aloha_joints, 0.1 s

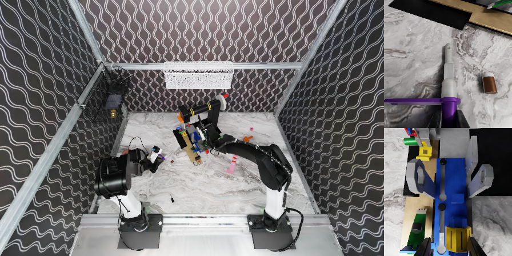R joints 39 113 80 -19 5 12, 406 6 98, 53 32 -78, 44 -89 -6, 39. L joints 12 98 27 19 43 37, 332 256 21, 57 -58 -58, -67 -74 7, 16. Camera -125 62 900, 63 0 -78, 0 -100 0
[0.204, 1.719, 0.478, 0.326, 0.757, 0.640, 0.17, 0.682, 1.975, 1.397, -0.325, 0.091, 0.210, 0.41]

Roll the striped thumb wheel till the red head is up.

[0.204, 1.719, 0.478, 0.326, 0.757, 0.640, 0.00, 0.672, 2.007, 1.405, -0.310, 0.126, 0.192, 0.40]
